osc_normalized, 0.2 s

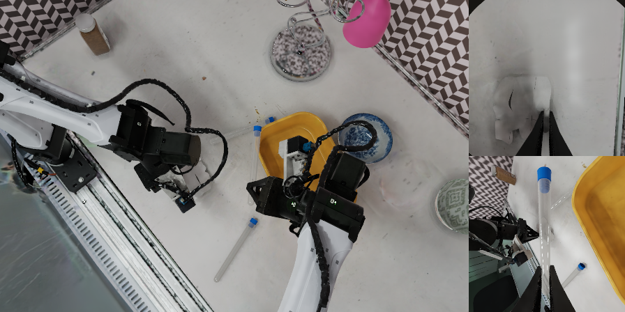R 262 -62 145, -22 67 -70, 52 -53 -67, 12. L 151 79 19, -2 -29 -96, -99 10 -1, 8. Camera 148 -133 900, 16 19 -97, 76 -65 0

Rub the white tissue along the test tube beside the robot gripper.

[0.000, 0.000, 0.000, 0.000, 0.000, 0.000, 1.00, 0.014, 0.010, 0.218, -0.065, -0.013, 0.149, 0.94]
